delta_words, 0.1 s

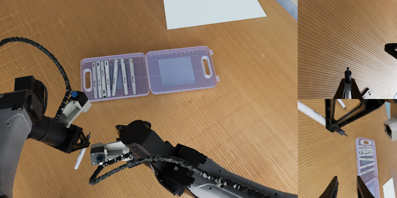R -74 683 194, -57 65 50, -4 -64 77, 31. L -169 700 174, 49 87 -3, 80 -46 -38, 11. Camera 798, 0 92 39, 100 0 0

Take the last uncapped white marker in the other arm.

R left 12 up 19 near 25 tipaway 12 ccw 10 tipleft 1 open 1 L right 6 up 8 away 3 tipaway 1 tipright 1 close 11
